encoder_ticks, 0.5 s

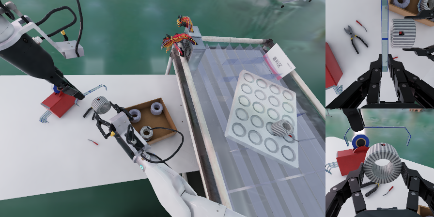R joints 29 -78 -58 71 49 -26 -129, 427 126 194, 79 60 -16, 60 -80 0, 62. L joints -122 51 97 -58 74 79 -61, 446 196 251, 4 -26 -96, -78 -62 13, 10. Camera 147 -4 717, 46 -18 -87, -9 -98 15
2377,1165,1393,2857,2606,1747,585,62,661,2632,3147,1384,2889,2942,1358,10

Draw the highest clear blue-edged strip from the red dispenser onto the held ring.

2377,1165,1393,2857,2606,1747,585,45,654,2622,3150,1306,2896,2925,1299,6
